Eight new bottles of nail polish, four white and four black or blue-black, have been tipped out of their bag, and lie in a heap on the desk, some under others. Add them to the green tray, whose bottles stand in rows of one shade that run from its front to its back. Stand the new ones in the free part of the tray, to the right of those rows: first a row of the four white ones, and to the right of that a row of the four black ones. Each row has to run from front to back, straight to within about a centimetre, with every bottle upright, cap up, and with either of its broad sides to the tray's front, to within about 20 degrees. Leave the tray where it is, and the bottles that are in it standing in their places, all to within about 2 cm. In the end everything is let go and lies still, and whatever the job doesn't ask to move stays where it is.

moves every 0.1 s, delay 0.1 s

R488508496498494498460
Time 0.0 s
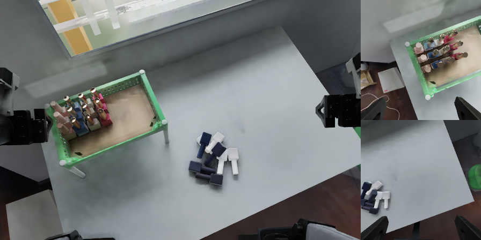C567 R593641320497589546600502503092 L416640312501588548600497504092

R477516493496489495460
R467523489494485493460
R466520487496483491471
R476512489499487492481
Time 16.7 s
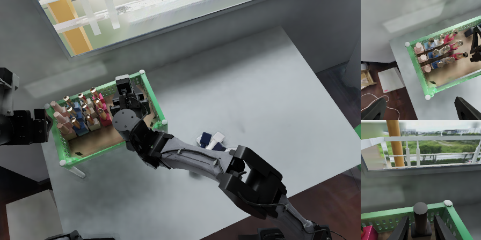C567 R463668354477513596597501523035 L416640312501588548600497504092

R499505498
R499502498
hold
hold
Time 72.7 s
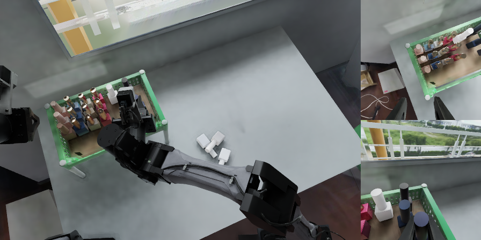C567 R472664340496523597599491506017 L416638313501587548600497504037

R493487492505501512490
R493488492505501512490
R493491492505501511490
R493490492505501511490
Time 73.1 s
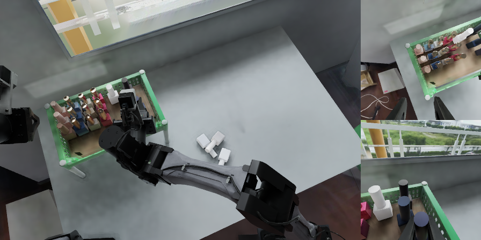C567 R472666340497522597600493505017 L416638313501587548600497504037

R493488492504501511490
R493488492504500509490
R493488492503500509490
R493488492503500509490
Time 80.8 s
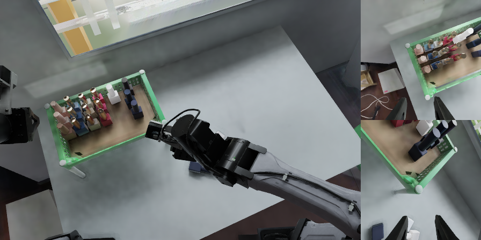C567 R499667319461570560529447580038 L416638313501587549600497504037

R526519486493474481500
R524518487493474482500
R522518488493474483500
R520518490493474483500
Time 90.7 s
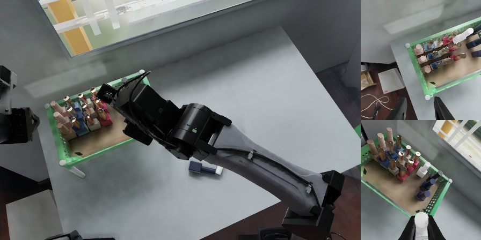C567 R472643322454568557554471579017 L416638313501587549600497504037

R467462523509524531490
R468465525510524532490
R470472529510525532490
R471479532511525532490
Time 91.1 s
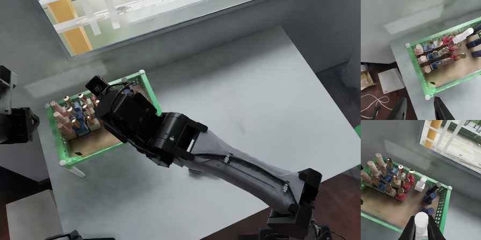C567 R464643326456558568573478565017 L416638313501587549600497504037

R477489534510523530490
R483498534509521527490
R488502531508518523490
R490505529508515520490
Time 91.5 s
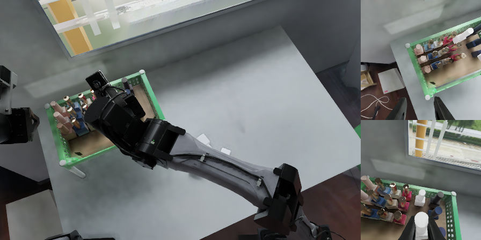C567 R458649334462548579586489549017 L416638313501587549600497504037

R491505525508512518490
R494502522508510516490
R496498520508509515490
R497494518507507514490
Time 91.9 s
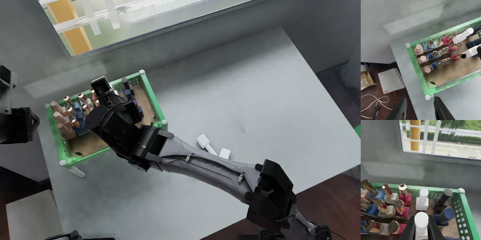C567 R455659337465544583590493542017 L416638313501587549600497504037

R498492516507506512490
R499490515506506511490
R500489515506506510490
R500489514506505509490
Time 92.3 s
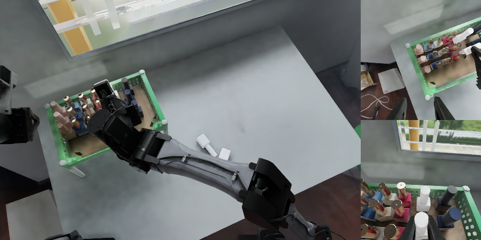C567 R455663338465542584591496541017 L416638313501587549600497504037

R501491513505505509490
R501492513505505508490
R501492513505505508490
R501491513505505508490
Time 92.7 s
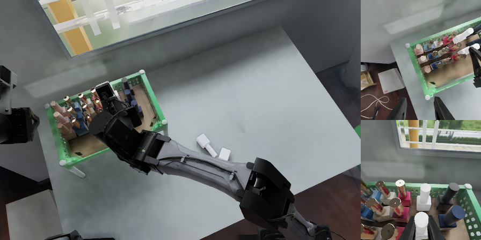C567 R455666338465541584592497540017 L416638313501587549600497504037

R501489513505505508490
R501487513505504508490
R501487513505504507490
R501487512505504507490
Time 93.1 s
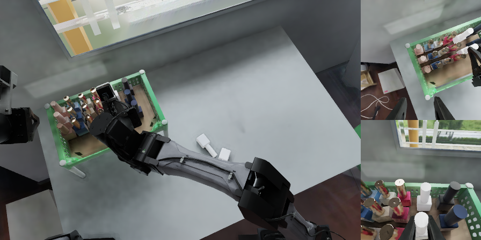C567 R455666338465540584592498540017 L416638313501587549600497504037

R502487512505504507490
R502486512505504507490
R502487511504504506490
R500488508503503505490
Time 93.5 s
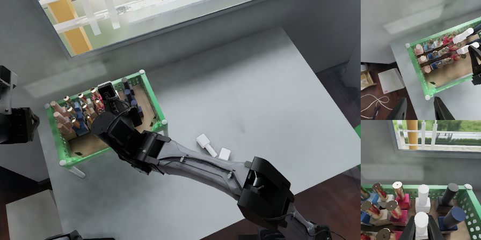C567 R455666340465538586592499538017 L416638313501587549600497504037

R499490504502501503490
R497493501
R498493500
R498494499
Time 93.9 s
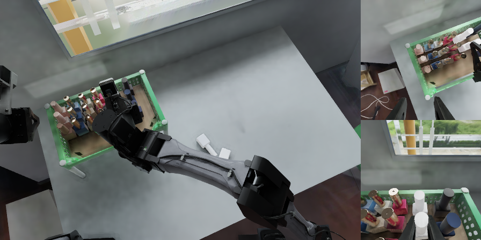C567 R456665341466536587593500536017 L416638313501587549600497504037

R498495500
R498495499
R498495499
R499497499
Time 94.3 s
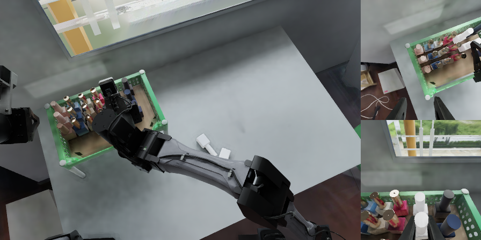C567 R455663342466535587593501536017 L416638313501587549600497504037

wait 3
R501504498
R501507498
R502509498
R501511498
R502513498
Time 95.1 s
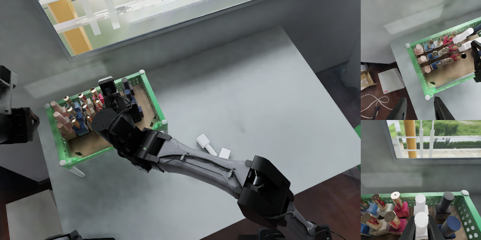C567 R455663342465534587593502536017 L416638313501587549600497504037

R502515498
R502514498
R502512498
R502511498
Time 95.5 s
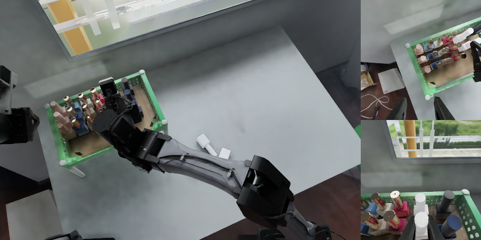C567 R455664342465534587593502536017 L416638313501587549600497504037

R502512498
R502512498499500499516
R502509498499500499516
R500503499500500500513
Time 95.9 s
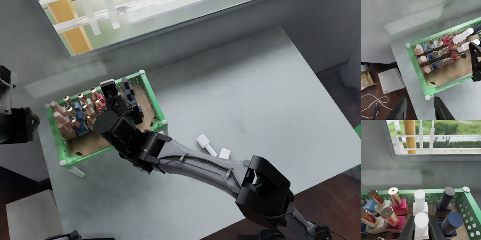C567 R456666341466535587593501536031 L416638313501587549600497504037

R500502499
R500502499
R500502499
R503489491
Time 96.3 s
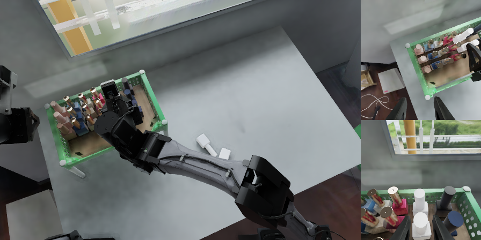C567 R455666341465534587593502536032 L416638313501587549600497504037

R505476483
R508471482
R514459478
R519447475499500501500
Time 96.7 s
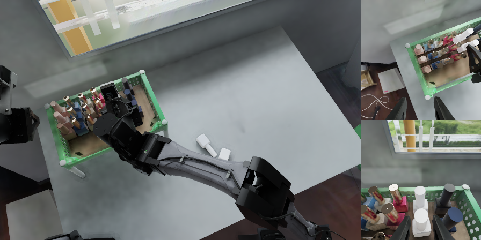C567 R456666340466535587593500536032 L416638313501587549600497504037

R524440475
R534447479497502500500 L510504500499504501500
R542457483495502498500 L519508499498508502500
R548467486493503497500 L526512498496512503500
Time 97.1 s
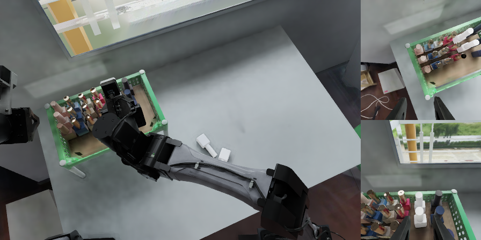C567 R461651334465535587593503536032 L417638313501588548600497503037

R538479489494502496500 L520510498497509503500
R540485491493502496500 L520512497497510504500
R545490493491503496500 L523515496496512505500
R554491494490503496500 L531517495495515505500
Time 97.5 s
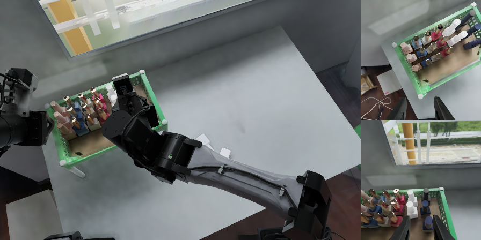C567 R470645330467539586594503535032 L425641312506589545600498492037

R544487495492502498500 L521512498497511504500
R544486494492502499500 L520513498497511505500
R545490493491502498500 L523515497497512505500
R552495492490502496500 L530518497496516506500
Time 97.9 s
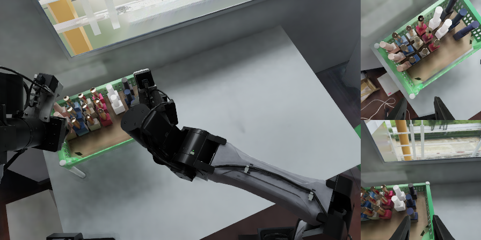C567 R483642330471546584595503531032 L435646310509592539597500477037

R543494494492501497500 L522513499498512504500
R544493493492501498500 L520512500499511504500
R545494492491501498500 L523514500498512505500
R552497491489502497500 L531518499497516506500
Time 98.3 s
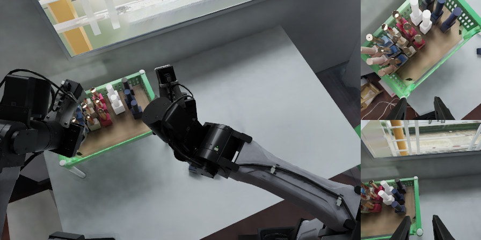C567 R493641330474550582596503528032 L442649308512593535594501466037

R542495492491501498500 L522514501498512505500
R543496490491501498500 L521517502497511505500
R545499489491501498500 L524520502496512505500
R553501489489501497500 L532524501495515506500
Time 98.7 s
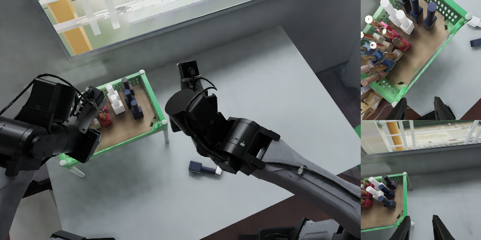C567 R504640330477556580597504525032 L450652306514594532588503453037

R542498490491501498500 L524520502496512505500
R542496489492501498500 L523519502497512505500
R542499487491500497500 L525520501497513505500
R551501488489501496500 L532523499496516506500
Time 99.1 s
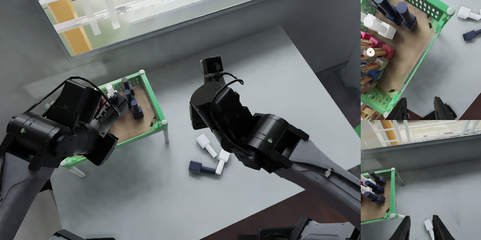C567 R517640330480561576598505521032 L460656305515595526580504440037

R542499488491500497500 L524521501496512505500
R541499486491499497500 L523521501496512505500
R542501484491498496500 L525521500496513506500
R550503485490499496500 L533524497496516506500
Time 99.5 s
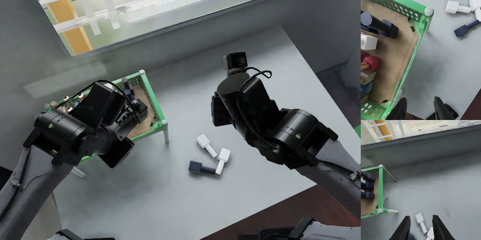C567 R529639330484566573598505517032 L468661304515597520571504430037

R539501485491499497500 L525520499497513505500
R538501483491498497500 L524518500498513505500
R539502483490498497500 L526519500497514505500
R548500483490499497500 L534523498496517505500
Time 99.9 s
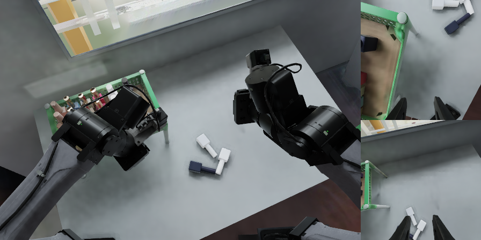C567 R542640329487571569599504514032 L476666302514598515561503421037

R537498482492498498500 L527517500497513504500
R534497480492497498500 L528514502498513503500
R535497480491497498500 L530513502499514503500
R545497482491499498500 L536517501498517503500
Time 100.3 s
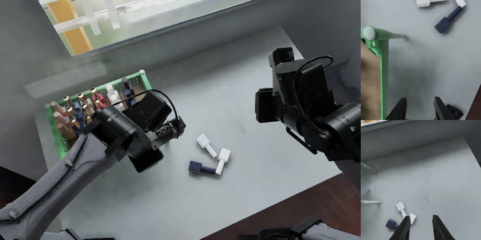C567 R553640329491575565599503510032 L483670301511599510552503414037

R533493481493498499500 L528516500498514503500
R531489479494496500500 L527516500498514503500
R532488479494496500500 L530517500497515503500
R542489480494498500500 L536520499496518503500
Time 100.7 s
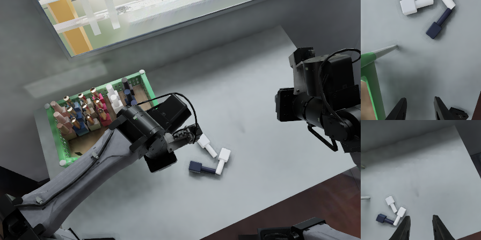C567 R565642328494580559600502507032 L491675301509599506540502408037

R529490480495497500500 L528518498496514503500
R526490478495496500500 L526519497496514503500
R528490478494496500500 L529519497496516503500
R538490479493498500500 L535522496495518503500
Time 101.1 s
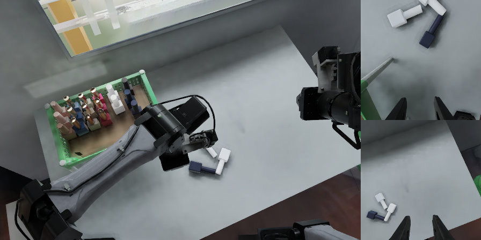C567 R578641326498583555600501503032 L499680302507600504527502404037

R526492481494497500500 L527521494495515503500
R518497482493495501500 L527523493494516504500
R517501483492495502500 L531524493494518503500
R520499484493497502500 L533525493493519503500
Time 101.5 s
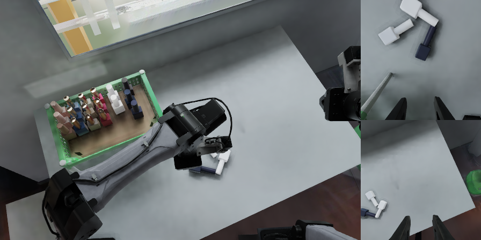C567 R589640324501585553600499500032 L508685303505600502513501401037

R510497486495496502500 L529530488492519505500
R497496487496495503500 L525528487492518506500
R492496488497495503500 L521525487492517506500
R492496489498496503500 L517522486492515506500
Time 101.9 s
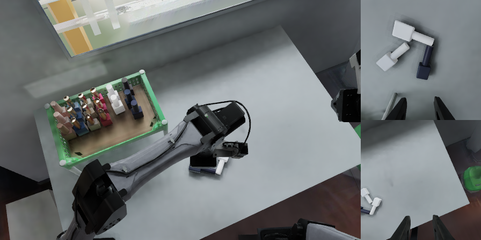C567 R595640323502587550600498500032 L519691304504600500497500400037

R493496489498497503500 L508518485492511506500
R493496489498497503500 L504517485492510505500
R494496490498498503500 L503516484492509505500
R496497493 L505517484493509505500
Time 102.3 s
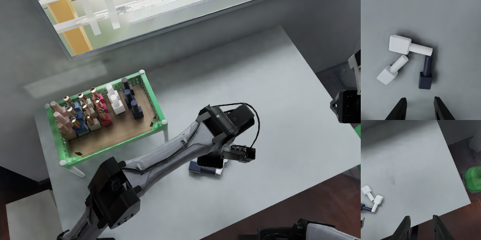C567 R594640322500587549600500502032 L524694304503600499487499401038

R498499495 L506518484493508506500
R500500497 L505518484493508506500
L504517485493507506500
L502517485492507506500
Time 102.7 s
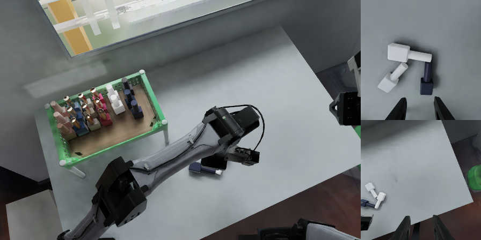C567 R593639320497588547600502503032 L527696303502600498481498402038

L500515485493506506500
L498514484493505505500
L496513483493504505500
L496512484493503505500
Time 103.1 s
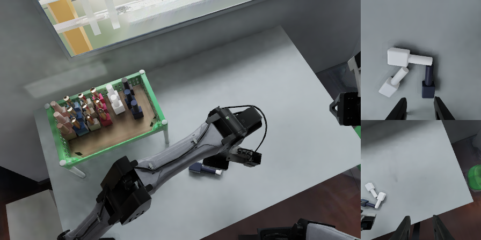C567 R593639320497588547600502503032 L528697303502600498478498402038

L496512484493503505500
L496512484493503505500
L496511486494502505500
L496509490495501504500
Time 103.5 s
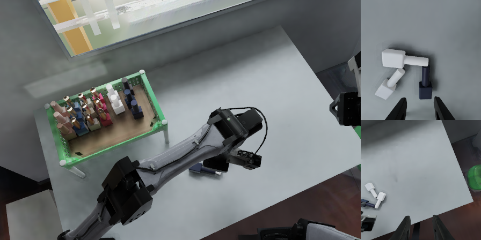C567 R593639320497588547600502503032 L528699301500600495477495403038

L497504495497500502500
L498500499
hold
hold
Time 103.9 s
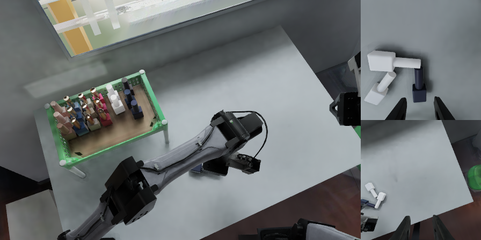C567 R593639320497588547600502503032 L527701299497600491476491403038

L500499502
L500499502
L500499502
hold
L501511501
L502521501
L502527501
L504527503
L506524504502499497500
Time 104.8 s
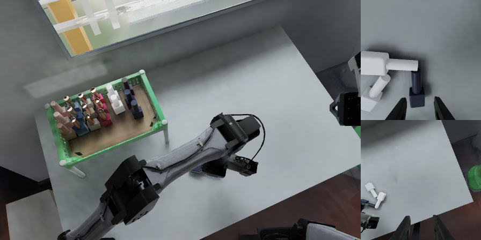C567 R593639320497588547600502503032 L526705298495599490476489404038

L506522504502499497500
L506520504502499497500
L506517504502499497500
L506513504502499498500
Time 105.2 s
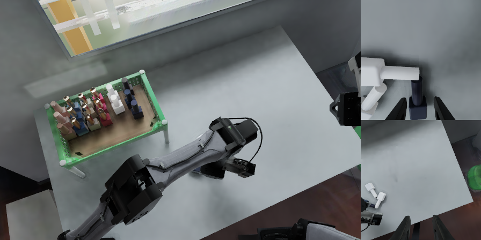C567 R593639320497588547600502503032 L526711298496599490476489403038

L505513503
L504514502
L503517502
L502517501
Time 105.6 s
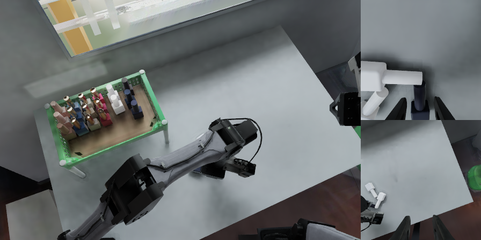C567 R593639320497588547600502503032 L527712299497600491476490403038

L503514501
L503511501
L503510501
L502510501
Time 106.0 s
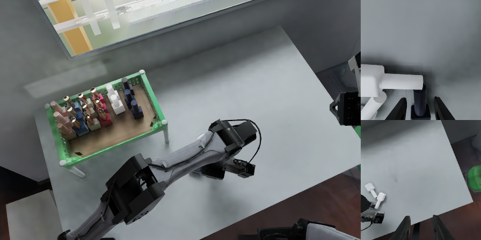C567 R593639320497588548600502503032 L527714299497600491476490403038

L502509501
L501508500
L501505501501499500469
L501502500501499500469
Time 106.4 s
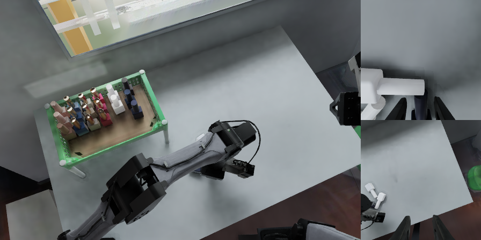C567 R593639320497588548600501503032 L527716299497600491476491403030

L501500500501500500484
L501500500501500500491
L501500500500500500491
L501500500500500500491
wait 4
L500481501
L500462500
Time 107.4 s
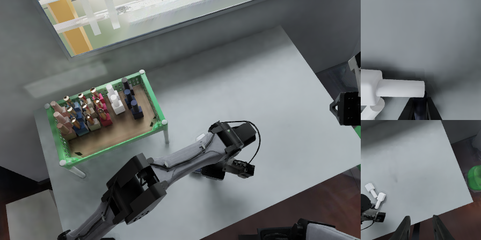C567 R593639320497588548600501503032 L527716299497600491477491403016

L494446502505496497490
L484437502508491494490
L474437502512486492490
L474433508516483488490
